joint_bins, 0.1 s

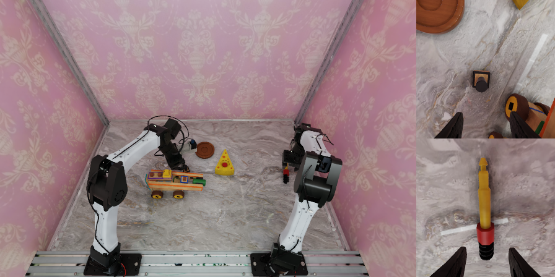R joints -18 121 97 -67 0 -4, 382 -434 57, 0 0 -100, -25 -97 0, 52. L joints -25 121 104 -64 13 39, 388 83 92, 5 -27 -96, -91 -41 7, 55. Camera -114 -57 872, 64 1 -77, 0 -100 -1

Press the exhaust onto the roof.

128 128 128 128 128 128 144 128 129 127 129 127 130 151
